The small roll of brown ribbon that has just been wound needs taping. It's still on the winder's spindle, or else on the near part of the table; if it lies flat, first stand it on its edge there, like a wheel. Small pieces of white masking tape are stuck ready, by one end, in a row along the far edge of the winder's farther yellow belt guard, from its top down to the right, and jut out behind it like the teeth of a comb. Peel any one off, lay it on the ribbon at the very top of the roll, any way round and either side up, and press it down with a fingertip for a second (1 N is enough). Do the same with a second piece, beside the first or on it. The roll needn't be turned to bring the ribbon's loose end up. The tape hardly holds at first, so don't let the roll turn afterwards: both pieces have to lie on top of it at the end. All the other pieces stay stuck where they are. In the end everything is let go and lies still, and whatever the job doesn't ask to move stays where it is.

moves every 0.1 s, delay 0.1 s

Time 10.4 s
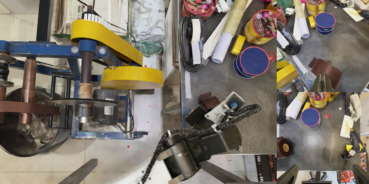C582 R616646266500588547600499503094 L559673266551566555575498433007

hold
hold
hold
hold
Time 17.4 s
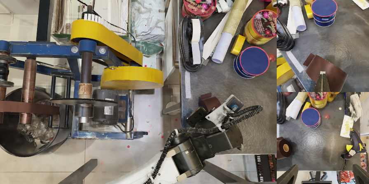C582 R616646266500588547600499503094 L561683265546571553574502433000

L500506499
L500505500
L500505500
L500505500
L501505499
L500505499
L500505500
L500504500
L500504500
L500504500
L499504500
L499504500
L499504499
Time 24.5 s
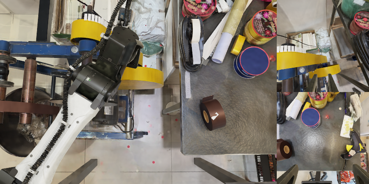C582 R616646266500588547600499503094 L492666317515570570598499480018

L440542538487493506500
L445554534485494506500
L456552526486496505500
L465544521489498504500
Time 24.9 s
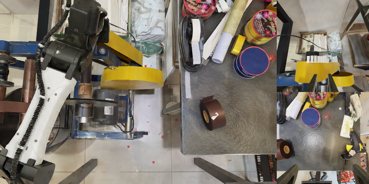C582 R616646266500588547600499503094 L470671332502572570600502495018

L477535513490500502500
L485529508492501502500
L494525503492503501500
L499524499492503501500
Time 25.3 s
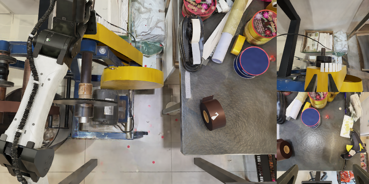C582 R616646266500588547600499503094 L461675337497573568600503501018

L502523498492504501500
L501524497492504501500
L501524497491504501500
L501525496491504501500
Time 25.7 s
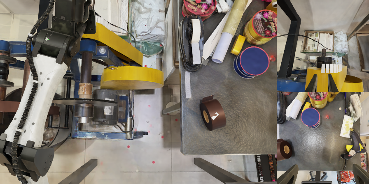C582 R616646266500588547600499503094 L461675338497573568600503500018

L501522496492503501500
L500516495494502501500
L500507497497501500500
hold
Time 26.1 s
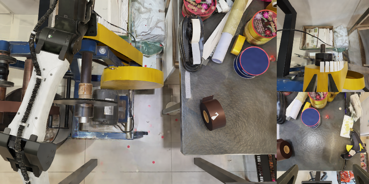C582 R616646266500588547600499503094 L461681337499578562600504497018

hold
L499498501
L500498501
L500498501
L500498501
L500498501
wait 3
L500504505
L499508510
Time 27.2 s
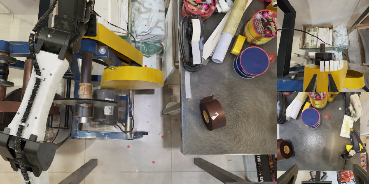C582 R616646266500588547600499503094 L461681337499578562600504497018

L499514516
L498520518
L498520515
L499518510
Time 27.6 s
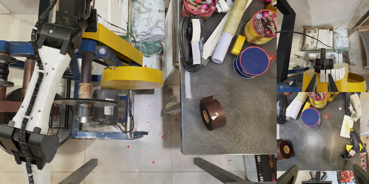C582 R616646266500588547600499503094 L461685341499578563600504498018

L501511506
L502506505
L502503505
L502503506
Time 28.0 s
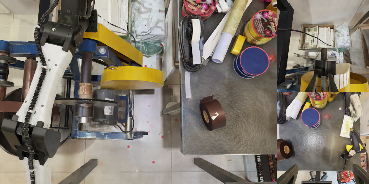C582 R616646266500588547600499503094 L460689342498579561600504498018

L502503506
L502503506503501499500
L502502506503501499500
L502502506503501499500
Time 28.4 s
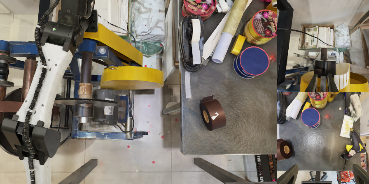C582 R616646266500588547600499503094 L460689343498579561600504498018

L501503504
L501503504
L500504502
L500503501
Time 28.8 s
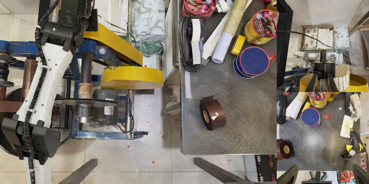C582 R616646266500588547600499503094 L460689344499578562600503497018

hold
L501497500
L500497500
L500497499
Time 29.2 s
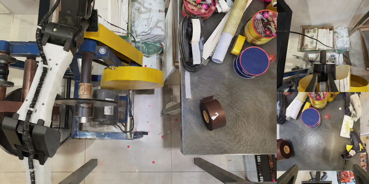C582 R616646266500588547600499503094 L460691344499578563600503497018

L500498499
L500498499
L500498499
L500497499
L500498499
L500497499
L500497499
L500496499500500500489
L500496500500500500489
L500496500500500500495
L500496500
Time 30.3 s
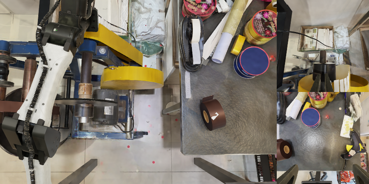C582 R616646266500588547600499503094 L460691344499578563600503497007

L500496500
L500496500
L500496500
L500497500
L500492500501500500500
L500489500502500500500
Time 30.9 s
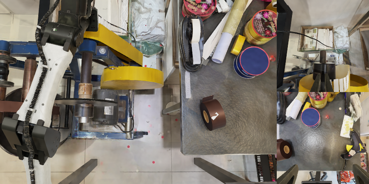C582 R616646266500588547600499503094 L461690344499578563600503497007

L500481500504500499500
L501473499505500499500
L513463487506502498500
L526453476507505498500
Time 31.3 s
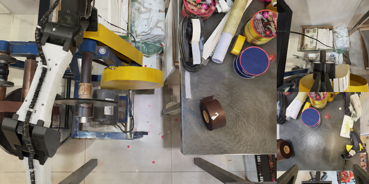C582 R616646266500588547600499503094 L461689344500578562600503497007

L546449460508509497500
L565453451507512497500
L576466447506514497500
L576477448505513497500
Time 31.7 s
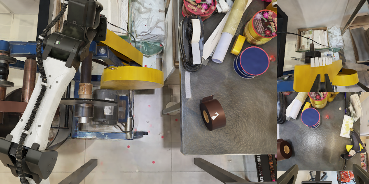C582 R616646266500588547600499503094 L474676332507576565599502486007

L570488448504511497500
L566491450504510497500
L564490450506509497500
L565488451507509496500
